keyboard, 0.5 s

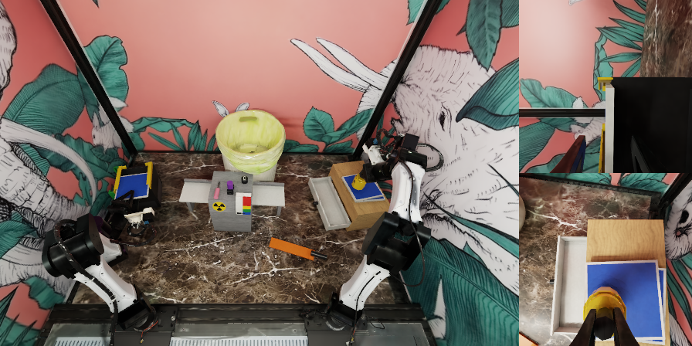R 406 668 550, -14 84 53, 98 3 20, 17. L -460 764 501, 16 0 99, 0 100 0, 43. Camera 904, 2 77 63, 100 -3 0

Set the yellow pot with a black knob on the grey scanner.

R> a50 f9 s39 q1 x17 L> f1 x1
